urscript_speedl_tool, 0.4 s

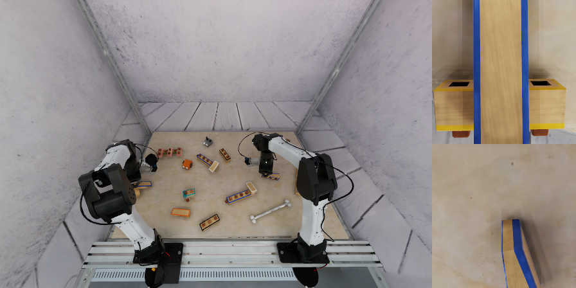R 285 709 408, 22 97 -7, 31 0 95, 56. L -427 689 335, -22 96 -15, 47 -3 -88, 57. Camera 784, 0 76 65, 100 0 0

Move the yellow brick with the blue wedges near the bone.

speedl(in_tool([-0.003, 0.012, 0.012, -0.01, -0.01, -0.09]), a=5) # right
rq_move(97) # right
speedl(in_tool([0.000, 0.000, 0.000, 0.00, 0.00, 0.00]), a=5) # left
rq_move(96) # left
